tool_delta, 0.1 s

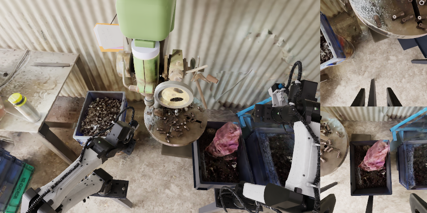R 428 621 374, 2 87 49, 100 2 -8, 94. L -134 820 341, 27 85 46, 87 -1 -49, 28. Camera 929, 1 83 55, 100 -1 0

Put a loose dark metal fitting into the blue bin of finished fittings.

L512517521500506499499
